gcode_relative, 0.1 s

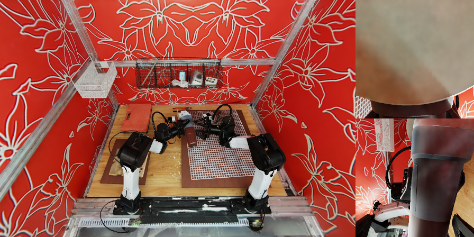R 370 -33 194, 15 99 -1, 0 -1 -100, 95. L 416 3 165, 51 -86 3, 5 6 100, 57. Camera -136 63 872, 65 1 -76, 0 -100 -1

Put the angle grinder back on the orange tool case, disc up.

T1 G91 G1 X-2.2 Y-13.7 Z5.5 A0.7 B-2.7 C-0.3 S93.2
T2 G91 G1 X1.2 Y2.0 Z-1.9 A0.4 B0.6 C0.5 S17.6
